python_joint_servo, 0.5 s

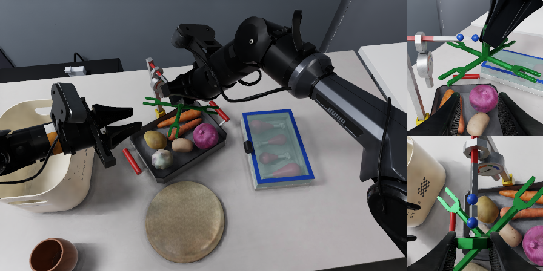R joints 28 109 -94 33 52 -14, 415 -35 227, 31 56 -77, 43 -80 -42, 30. L joints -15 104 -58 84 -57 -53, 387 73 206, 39 -88 -26, -91 -40 -1, 33. Camera 60 -30 639, 53 -7 -85, -14 -99 0
right.servo_j([0.486, 1.895, -1.642, 0.575, 0.913, -0.243])
right.gripper.move(0.030)
left.servo_j([-0.266, 1.811, -1.019, 1.467, -0.996, -0.930])
left.gripper.move(0.033)

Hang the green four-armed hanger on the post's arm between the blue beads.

right.servo_j([0.490, 1.910, -1.661, 0.567, 0.916, -0.235])
right.gripper.move(0.000)
left.gripper.move(0.034)
